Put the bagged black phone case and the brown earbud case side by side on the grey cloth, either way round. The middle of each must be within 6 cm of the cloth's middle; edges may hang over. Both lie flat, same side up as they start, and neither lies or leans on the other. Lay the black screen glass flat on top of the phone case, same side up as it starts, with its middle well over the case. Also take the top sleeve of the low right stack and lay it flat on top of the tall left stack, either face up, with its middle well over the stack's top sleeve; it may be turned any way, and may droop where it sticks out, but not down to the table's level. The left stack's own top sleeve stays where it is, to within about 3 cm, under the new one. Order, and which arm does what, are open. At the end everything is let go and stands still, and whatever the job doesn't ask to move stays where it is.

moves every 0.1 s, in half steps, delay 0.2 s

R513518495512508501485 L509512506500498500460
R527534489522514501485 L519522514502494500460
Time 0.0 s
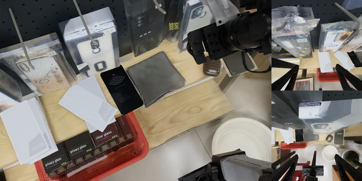C569 R541627330479588543591502541094 L413627269464555576591501542095

R533546499532520503492 L533544525502488498463
R532532521542524503500 L537554526505480497484
R526524542544524503500 L532548525509474498492
R523530556542524503500 L521544525510466500500
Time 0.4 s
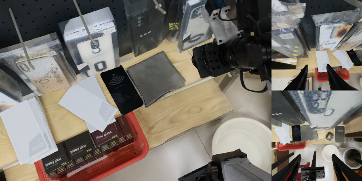C569 R546638325482585549594499535080 L420634274467557575592501540040

R524534562542524505500 L519544526512464501500
R523536564544524505500 L519546528514462501500
R517510555538520504500 L503528517514466501500
R517504557540520504500 L500526518514464501500
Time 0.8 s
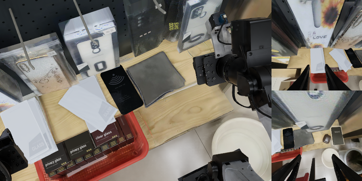C569 R549650330488578561597495525080 L430644279462556574589501545040

R518508561542522505500 L506530522515464499500
R520532559542524505500 L526550530511468498500
R516514548534518503500 L514540519509472498500
R518504551538520504500 L510534519512470501500
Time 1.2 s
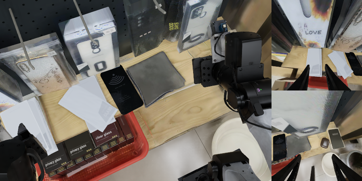C569 R551660335493571570598493516080 L435651284455554572584499554040

R519500557543522507500 L514534519515468499500
R521526556543526507500 L527546526515468499500
R517512544536520505500 L517538518510474500500
R519498545538522506500 L513536515512472501500
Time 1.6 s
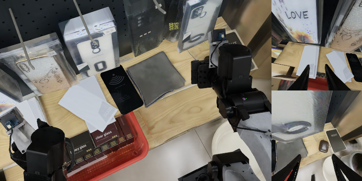C569 R554669339499563578599493507080 L441659289450553568580498561040

R521490547543524509500 L516534520514472501500
R525508544543528509500 L529550527512472501500
R519502535533522507500 L521536519510476500500
R518486532537522510500 L518524522515474499500
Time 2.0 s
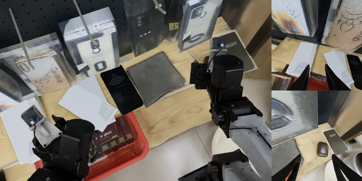C569 R557678342507556583600494496080 L447669292444553564574498567040

R517472534543524511500 L524518530518474500500
R519490528542528513500 L533534536516472501500
R514490521532522511500 L524530521510478502500
R514474521534518511500 L517526516510478502500
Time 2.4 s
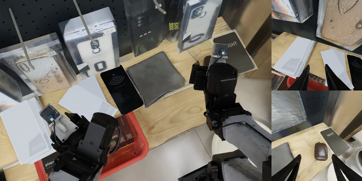C569 R560683344515548586599496485080 L453676298439551561568494573040

R512460523537516510500 L512518511510480502500
R510472519533516509500 L514524513507480506500
R512482513527514508500 L511528506503484507500
R508476512525512507500 L506522501500486508500
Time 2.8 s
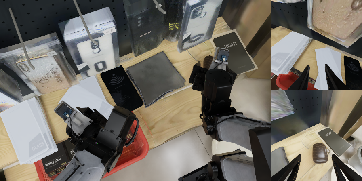C569 R562686345520542589598501478080 L459681302436550559562488577040

R506470511525510507500 L499512496500488508500
R504468511521508506500 L495508495498488510500
R503474507515504505500 L495508495498490512500
R501478506511504504500 L495510495496490511500
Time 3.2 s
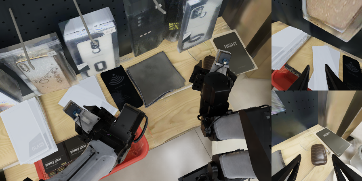C569 R563686346523537590597504474080 L462685304435549557558485580040

R499482504510502502500 L495512493496492511500
R499484504510502502500 L495512493496492511500
R499484504508502502500 L491508492493492513500
R500488502506502501500 L490504490493494513500
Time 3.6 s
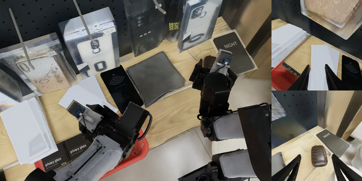C569 R563684347523534591596506474080 L463687306433549556556483581040

R500494500 L486500487493496513500
R500494500 L485498485493496513500
L484498487493496515500
L484498487493496515500
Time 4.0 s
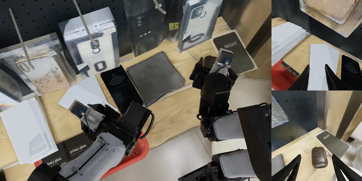C569 R563683347523532592596507473080 L464687306433549555555483582040

L488500487493498513500
L492500490494500509500
L495500495497500505500
L496500497
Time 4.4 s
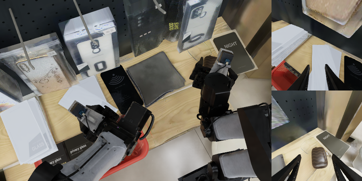C569 R563683347523532592596507473080 L462687305430547554555487583040

hold
hold
hold
hold
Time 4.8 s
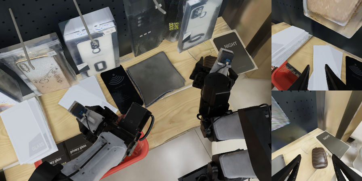C569 R563682347523532592596507473080 L462687304429546553555489583040

R504518509495494497500 L493508503498498500500
R509534516489488496500 L489514506496498501500
R512552523483482492500 L482530508493496503500
R512554529483476492500 L474538515491494504500
R498540530489478494500 L476544515489494504500
R490530527493482496500 L485542515491496504500
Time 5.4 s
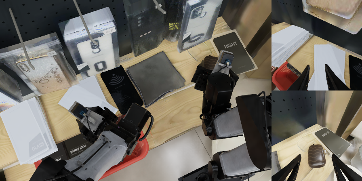C569 R566691347521541589597503476080 L460691304427547550554494584040

R485520521495486497500 L495532513493498503500
R490518516496490497500 L498526510496498501500
R495516515496494497500 L498516510
R498516512496494497500 L499514506496498497500
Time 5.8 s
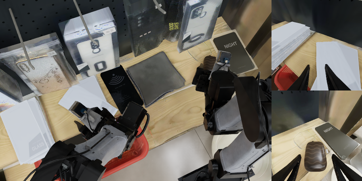C569 R566696349517545588598501481080 L458697305424546546552501585040

R498506512498496498460 L497514504496500497460
R498502512500496498460 L498512502497500495460
R498500512502496498480 L496514497495500495481
R498502512500496498491 L496514497495500495492
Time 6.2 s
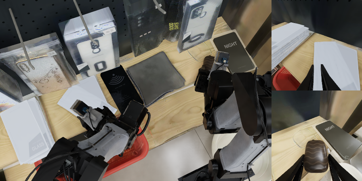C569 R566697349516547587598500481050 L458697306424545547552501585008

R498500512500496498491 L496514497495500495492
R498500512500496498491 L496514497497500495492
R498494508502496498490 L496510497492500498492
R499490504504498499490 L499506496487502501492
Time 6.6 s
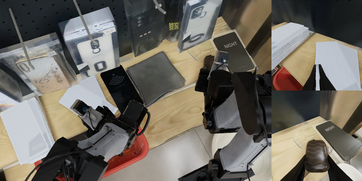C569 R565697350516546587598500482050 L458697306424545546552501585008

R500472502510498500490 L499498496478504508492
R500458502514498501490 L498492498468506514492
R500458502514500501490 L499492496472506515492
R502454500516500501490 L499488496470508518492
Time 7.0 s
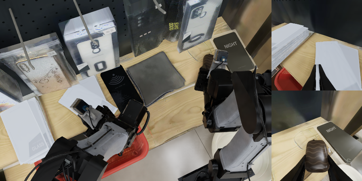C569 R565696350515545588599500483050 L458697307424546545553507584008

R502462498514500501490 L499486494469508520492
R503468496512500501490 L501484496469508520492
R503470496510500500490 L501482496466510526492
R502472498510500500490 L501478496463512529492
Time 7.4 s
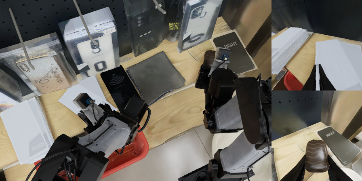C569 R565691351514540590599501484050 L458696307422547541555521581008

R503478496508500502490 L500476498458514534492
R503484496 L500470498457514538492
R503486495 L502466498459516538492
R503486496 L500464498461516539492
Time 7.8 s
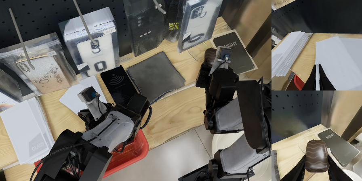C569 R564690351514538591599502484050 L458696307419546536556541572008

R503490495 L500464498468514534492
R503492495 L500466500475512530492
R503492496 L502470500485510523492
R502492500 L504472501492508519492
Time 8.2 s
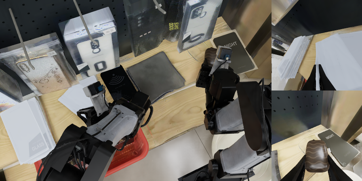C569 R565689351514538592599502484050 L458695307415542533553559561008

R500494500 L505474503497506514492
L507474504499506512492
L507476506502506511492
L507476506502506511492
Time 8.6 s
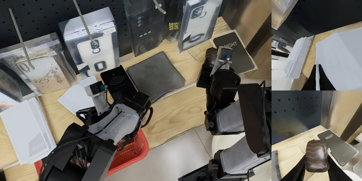C569 R565688351514537592599502484050 L457694307414541532552563558008

L505480505502504509492
L503484505501502506492
L500492502
hold
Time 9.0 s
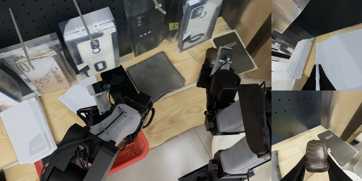C569 R565688351514537592599502484050 L458691307414537534550565557008

hold
L498504498
hold
hold
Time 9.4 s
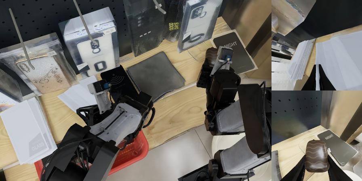C569 R565688351514536592599502484050 L458691308413536534550566556008

hold
R471500494500488498490 L496494491
R442500486498474498490 L492486482
R441500488498474498490 L492486482
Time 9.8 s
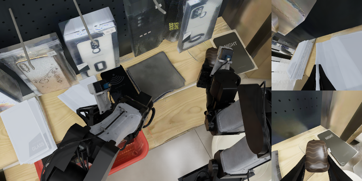C569 R565688351514536592599503484050 L458691307413536534550566557008

R429500487498468498490 L485466472503502496492
R422506484497466495490 L480444467507502495492
R419510479495464495490 L480434467509502494492
R413508478495462495490 L474438480512510490492
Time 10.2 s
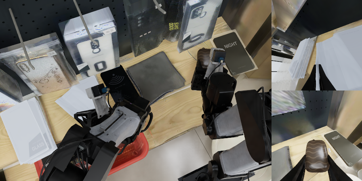C569 R555687348501536593600503498050 L455690302412535533548569554008

R413508478495462495490 L462450486510516490492
R419514477493464494490 L461460492510518490492
R417526475491462494490 L450464516515526485492
R414530474489460494490 L442470531520534482492
